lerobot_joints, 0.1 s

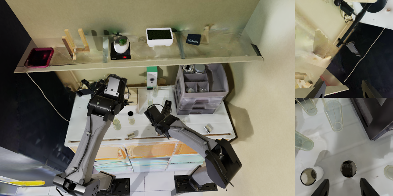R joints 38 85 58 -39 31 52, 311 -79 73, 59 -19 -79, -34 -94 -3, 49. L joints -21 79 96 -67 -49 96, 335 233 316, 66 56 -50, -74 36 -57, 57. Camera -86 33 903, 55 -3 -84, -5 -100 0
{"right_j1.pos": 38.4, "right_j2.pos": 84.8, "right_j3.pos": 58.3, "right_j4.pos": -39.0, "right_j5.pos": 31.5, "right_j6.pos": 52.1, "right_grip.pos": 53, "left_j1.pos": -20.6, "left_j2.pos": 79.2, "left_j3.pos": 96.5, "left_j4.pos": -66.8, "left_j5.pos": -48.9, "left_j6.pos": 96.5, "left_grip.pos": 62}

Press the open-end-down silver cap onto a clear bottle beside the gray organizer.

{"right_j1.pos": 38.2, "right_j2.pos": 85.8, "right_j3.pos": 57.4, "right_j4.pos": -38.4, "right_j5.pos": 33.7, "right_j6.pos": 52.0, "right_grip.pos": 53, "left_j1.pos": -20.7, "left_j2.pos": 79.4, "left_j3.pos": 96.3, "left_j4.pos": -66.7, "left_j5.pos": -48.9, "left_j6.pos": 96.5, "left_grip.pos": 63}
